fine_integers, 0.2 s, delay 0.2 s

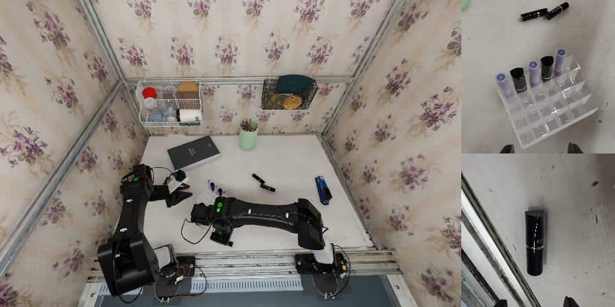R 89 87 100, 0 0 -100, 93 -36 0, 40. L 242 235 184, 34 -76 -55, -91 -41 0, 35. Camera -135 70 879, 64 -2 -77, -2 -100 1
8891,8721,10015,25856,17776,-38,4030,24186,23538,18429,20049,-12998,10757,3456

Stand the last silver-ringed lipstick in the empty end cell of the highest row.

9210,9636,7923,25525,17554,-823,4090,24180,23542,18449,20054,-12986,10753,3508
